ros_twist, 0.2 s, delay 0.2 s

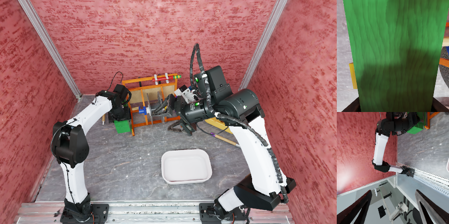R 181 -49 456, 9 85 -53, -3 -53 -85, 87. L 432 191 128, 26 6 -97, 21 -98 0, 70. Camera -131 -60 883, 63 -1 -77, -1 -100 0

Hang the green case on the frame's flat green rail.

right_twist: {linear: {x: 0.000, y: 0.000, z: 0.000}, angular: {x: 0.00, y: 0.00, z: 0.00}}
right_gripper: {position: 0.088}
left_twist: {linear: {x: 0.000, y: 0.000, z: 0.008}, angular: {x: 0.00, y: 0.00, z: 0.00}}
left_gripper: {position: 0.057}
